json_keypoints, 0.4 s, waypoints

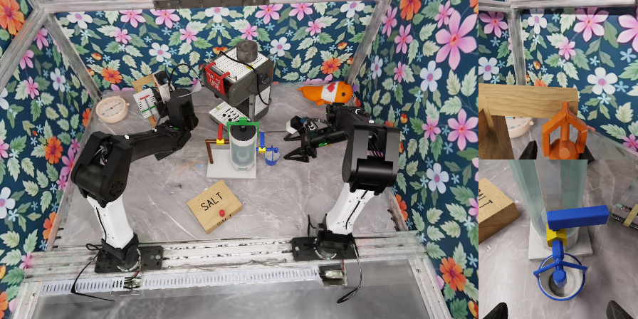R 313 -219 127, 10 84 -54, 99 -16 -7, 73. L 482 201 260, 82 58 0, 58 -82 1, 29. Camera -188 -35 875, 53 -2 -85, -5 -100 -1
{"right": {"points": [301.0, -319.5, 191.7, 266.7, -211.7, 130.1, 358.6, -226.3, 123.9]}, "left": {"points": [383.7, 131.1, 259.7, 495.7, 180.7, 260.0, 467.4, 220.6, 259.7]}}

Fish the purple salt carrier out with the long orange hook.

{"right": {"points": [308.9, -297.9, 235.7, 289.5, -189.0, 169.5, 371.3, -229.5, 146.0]}, "left": {"points": [381.7, 127.5, 265.3, 493.5, 178.0, 265.0, 463.9, 218.5, 265.3]}}
